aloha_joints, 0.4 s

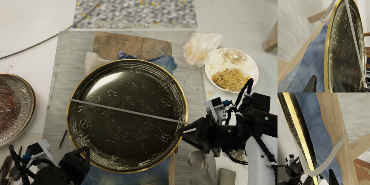R joints -18 87 79 -83 -56 6, 284 -155 306, 25 79 -56, -29 -49 -82, 21. L joints -30 40 44 -38 -11 -77, 236 107 298, 80 -26 -54, 38 -48 79, 24. Camera 78 -36 942, 46 0 -89, -1 -100 0
[-0.528, 0.691, 0.766, -0.659, -0.183, -1.345, 0.26, -0.313, 1.511, 1.380, -1.455, -0.983, 0.110, 0.22]

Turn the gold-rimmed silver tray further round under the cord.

[-0.081, 0.809, 0.815, -0.603, 0.482, -1.023, 0.37, -0.211, 1.118, 1.077, -1.019, -0.898, 0.790, 0.37]
